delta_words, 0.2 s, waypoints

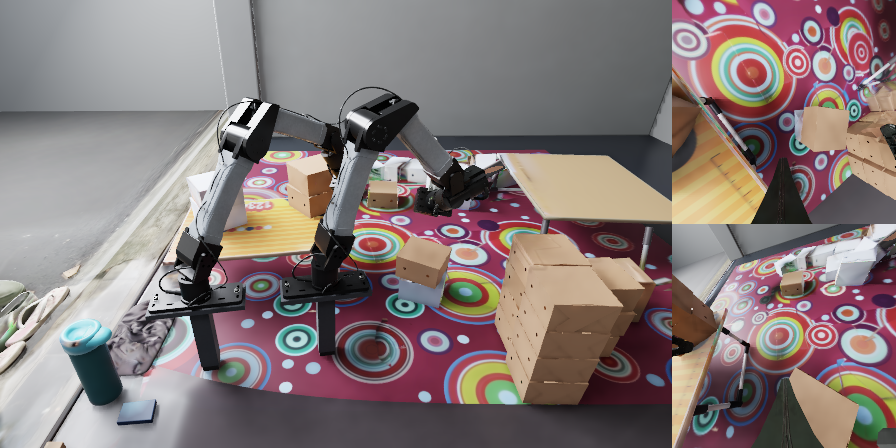R 245 543 1052, -19 54 82, 97 24 7, 0. L 70 541 1105, 46 86 24, 86 -35 -38, 0. Camera 822, 0 50 87, 100 0 0

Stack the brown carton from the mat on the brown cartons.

R right 17 down 32 near 19 cw 1 tipleft 1 L right 21 down 32 near 2 cw 1 tipleft 1
